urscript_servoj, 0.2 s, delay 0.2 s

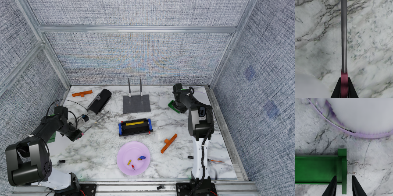R joints 6 130 103 -50 14 49, 489 -298 28, 24 -23 -94, -70 -71 -1, 26. L joints 14 87 55 -50 10 51, 279 345 65, 18 -15 -97, -61 -79 0, 9. Camera -126 -51 887, 65 -1 -76, -1 -100 1
servoj([0.1064, 2.2726, 1.7942, -0.8749, 0.2488, 0.8492]) # right
rq_move(184) # right
servoj([0.2490, 1.5222, 0.9623, -0.8723, 0.1813, 0.8972]) # left
rq_move(231) # left

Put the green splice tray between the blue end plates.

servoj([0.1083, 2.2756, 1.7933, -0.8767, 0.2476, 0.8460]) # right
rq_move(197) # right
rq_move(255) # left
